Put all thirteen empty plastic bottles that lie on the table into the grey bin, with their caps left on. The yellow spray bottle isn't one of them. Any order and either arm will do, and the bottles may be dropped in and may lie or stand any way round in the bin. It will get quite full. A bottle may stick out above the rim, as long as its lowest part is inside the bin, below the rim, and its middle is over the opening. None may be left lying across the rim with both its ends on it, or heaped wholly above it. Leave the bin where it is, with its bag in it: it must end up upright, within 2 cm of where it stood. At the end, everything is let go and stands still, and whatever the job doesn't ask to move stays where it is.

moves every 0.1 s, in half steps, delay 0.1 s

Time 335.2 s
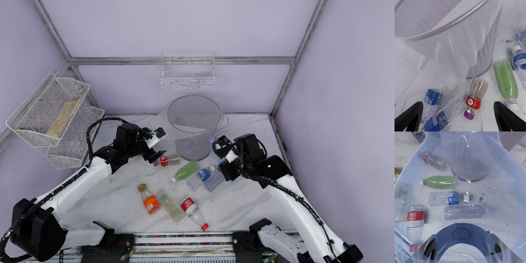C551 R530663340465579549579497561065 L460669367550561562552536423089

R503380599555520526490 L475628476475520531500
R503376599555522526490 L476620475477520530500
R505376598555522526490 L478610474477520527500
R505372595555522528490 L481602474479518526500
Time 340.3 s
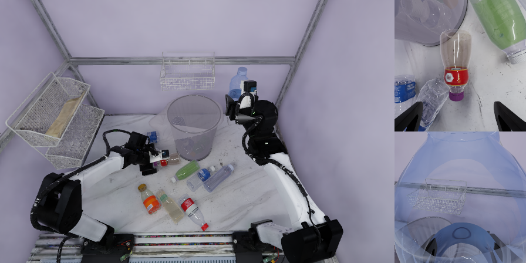C551 R537614386474501596596500526065 L452700362534586537519533407089

R498506501
R486506514497496499490 L507518514
R474502529 L514538529500498500500
R456502549500492500490 L522556541
R440498562501490502490 L527562547
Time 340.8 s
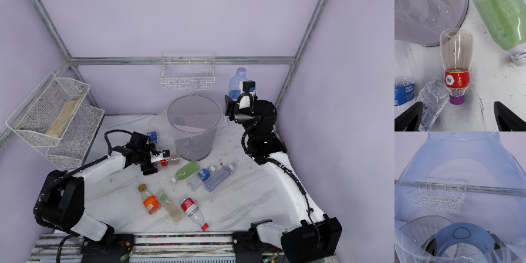C551 R536615387473504596596500527065 L453704364534587537518532407089

R434490563504488502490 L529554550
R435478560509490503490 L532548551506496498500
R435474558512490504490 L530532549509496499500
R434476556512490504490 L525518546509494499500
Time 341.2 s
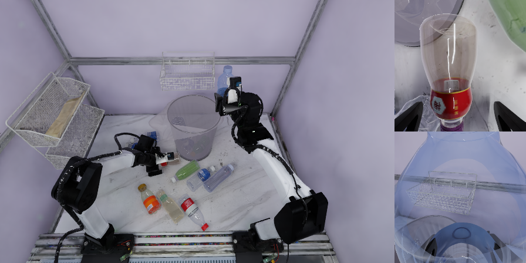C551 R526620397468508594595500532065 L456716367534588533518528406089

R433482554512490504490 L518502538509494499500
R431486555511490505490 L513498530507494500500
R429490552509490503490 L506500520506496501500
R428494550509490503490 L506500516504496502500
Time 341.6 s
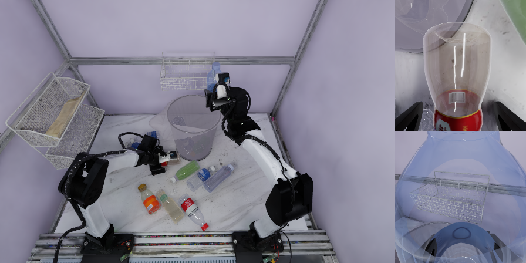C551 R516622405463507592593501537065 L459718371535587536519531407089

R433506544511492505490 L503500512502496503460
R438518541511492505490 L502500511502496503460
R455534530511496505490 L502500511502496503460
R468544524511496505490 L501498509501496502460
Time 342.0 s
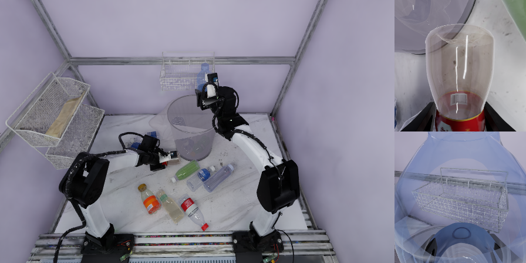C551 R506628412458508591591501542065 L459718372534586537519532407055

R482544512511498505490 L497486502501496502460
R488548508509500503490 L492474498501498502460
R490530507509500503530 L488446489500498500460
R490510507509500503530 L483420482
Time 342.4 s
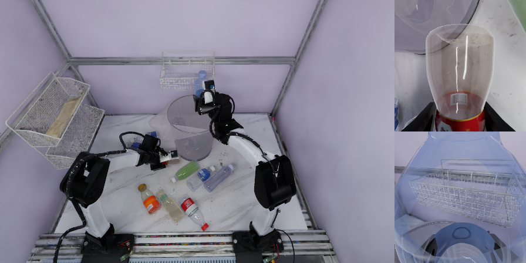C551 R505637413458507590591501542066 L459718372533587537520532407055

R492492506509500503526 L473400474509496492490
R492490503507500503500 L466394470516494484490
R499486488 L458402463519490478490
R505478475 L457418454515486476490
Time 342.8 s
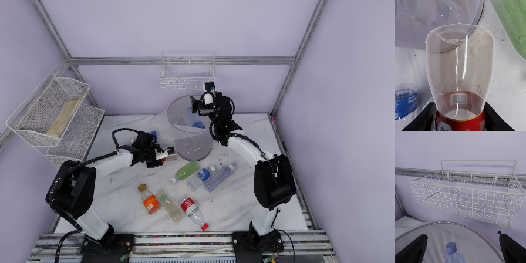C551 R505636413458504590591501542093 L456705370534583543523537410055

R504472452498498501495 L468420459516486473490
R502460434494496502495 L477412465518484469490
R493462421489492502500 L482404473519482468490
R485476416482490502500 L486400476519480468490
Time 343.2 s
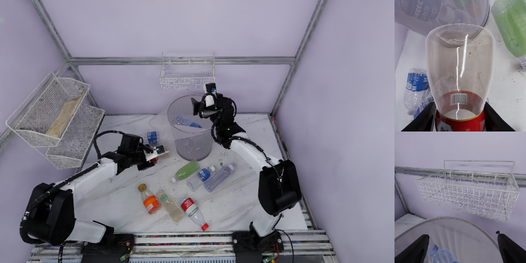C551 R506634406456505590590501544089 L449693364538576553535541416055

R478502413474488501500 L491400479518480466490
R476520413467486498500 L491404479517480465490
R475530411466484496500 L493408483516482463490
R475532411466484496500 L496412486516482463490
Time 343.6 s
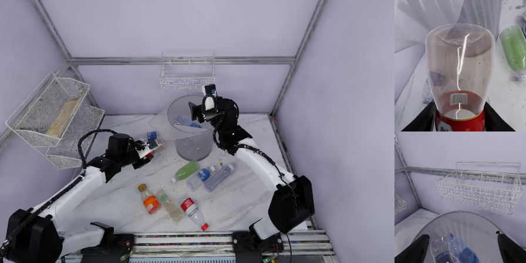C551 R503629393451512586587504549089 L448678362541564565550544425055

R473534410466484496500 L502410492516484463490
R472536408466482496500 L508406497518484462490
R474540407468482495500 L515402504519486461490
R477542407468482495500 L521392510523488458490
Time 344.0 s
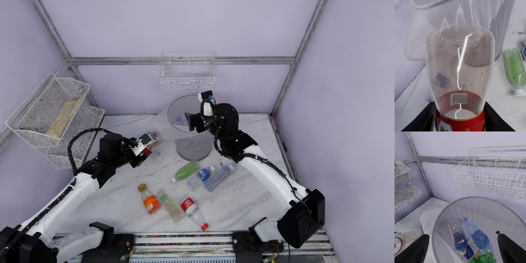C551 R499631379445524580583509555089 L447668361544554572563538433055

R480546408468484492500 L528380517527490458490
R481548410468484492500 L534368523529490457490
R483554410467484491500 L538362528531490456490
R487560412466486489500 L540366531531490456490
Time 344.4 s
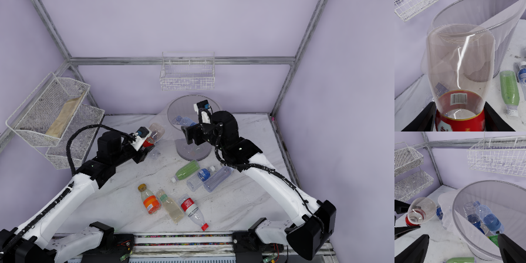C551 R496635365439535571579513560089 L452657363548543577573529438055

R488570417464486486500 L543376536529490457490
R490580423461486485500 L546384537526490456490
R491584429460488483500 L545382535526490456490
R493588432462488482500 L541378533529490457490
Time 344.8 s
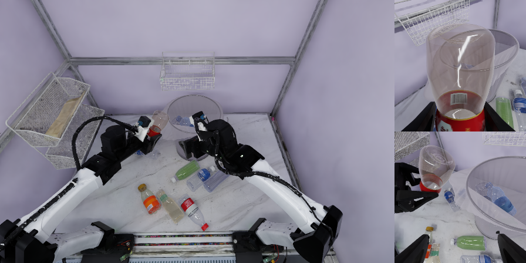C551 R495643353437549561575518563089 L460646368551529581579520442055

R495586431462488482500 L538378532531492456490
R498588432462488479500 L535384527530492458490
R501588432462488479500 L531390525528494460490
R503588433461488478500 L524400518526494463490
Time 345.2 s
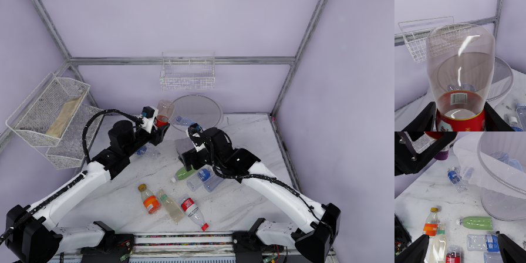C551 R494655344439563548573521565089 L469637374553515584583510446055

R508592432462490475500 L516406513526494466490
R511594433461490473500 L507418507523494470490
R511598430461490471500 L501426502522496476490
R516598430460492469500 L496434498519496482490
